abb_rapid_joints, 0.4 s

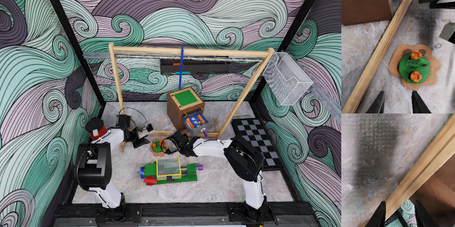R joints 49 116 72 -15 34 -77, 371 -16 51, 70 -5 -71, 65 48 60, 37. L joints 0 97 56 -26 34 63, 360 203 86, 33 -57 -75, -92 -37 -12, 37. Camera -128 68 888, 65 0 -76, -1 -100 0
T_ROB_R: MoveAbsJ [48.7,116.4,71.6,-15.0,34.1,-77.4], vmax, fine, tool0;
T_ROB_R: g_MoveTo 37.2;
T_ROB_L: MoveAbsJ [-0.3,96.7,56.5,-26.0,34.4,62.6], vmax, fine, tool0;
T_ROB_L: g_MoveTo 36.6;

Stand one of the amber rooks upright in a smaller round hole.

T_ROB_R: MoveAbsJ [48.4,117.2,71.6,-13.9,35.2,-77.4], vmax, fine, tool0;
T_ROB_R: g_MoveTo 36.9;
T_ROB_L: MoveAbsJ [-0.9,99.2,58.7,-34.5,36.5,66.7], vmax, fine, tool0;
T_ROB_L: g_MoveTo 36.9;
